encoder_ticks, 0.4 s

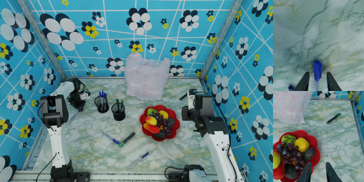R joints 0 57 58 -47 0 0, 287 -302 241, 69 1 -72, 1 -100 0, 25. L joints 6 136 111 -70 -4 36, 429 366 18, -11 7 -99, -50 -87 0, 29. Camera -112 -46 885, 63 1 -77, 1 -100 -1
2050,2691,2710,1508,2045,2048,25,2121,3596,3306,1250,2003,2461,29

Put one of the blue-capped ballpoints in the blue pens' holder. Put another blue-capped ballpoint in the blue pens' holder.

2050,2691,2710,1508,2045,2048,25,2122,3618,3296,1270,2008,2468,13
